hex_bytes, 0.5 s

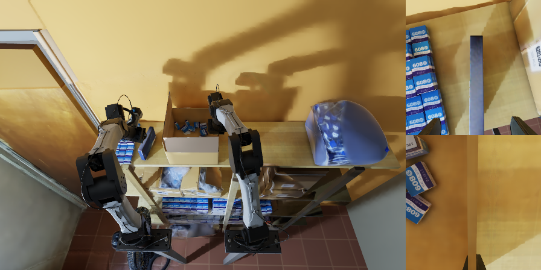R 56 859 587, 1 98 18, 100 -1 -3, 3. L -319 809 547, 13 87 47, 97 -1 -25, 63. Camera 968, -2 83 56, 100 2 0

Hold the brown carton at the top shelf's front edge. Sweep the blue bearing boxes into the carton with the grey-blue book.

7FB7F880180F80C7F2FFF8008008008008008004E9
